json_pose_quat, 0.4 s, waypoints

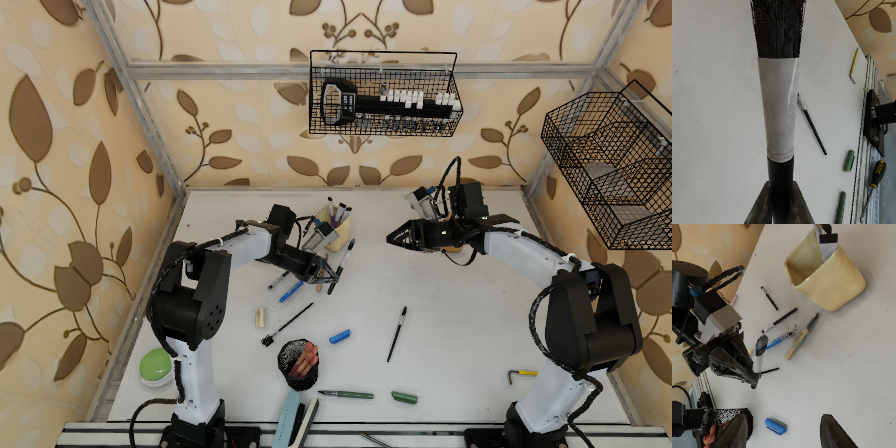R 394 -85 184, 25 83 -49, 44 -55 -71, 45. L 338 62 106, -10 -84 -54, -65 -36 67, 12. Camera -141 44 857, 66 1 -75, 1 -100 -1
{"right": {"position": [0.394, -0.085, 0.184], "rotation": [0.452, -0.853, -0.141, -0.219], "gripper": 0.045}, "left": {"position": [0.338, 0.062, 0.106], "rotation": [0.463, 0.814, -0.328, 0.127], "gripper": 0.012}}

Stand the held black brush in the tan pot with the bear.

{"right": {"position": [0.355, -0.048, 0.190], "rotation": [0.536, -0.796, -0.219, -0.176], "gripper": 0.046}, "left": {"position": [0.323, 0.025, 0.137], "rotation": [0.523, 0.748, -0.380, 0.150], "gripper": 0.000}}
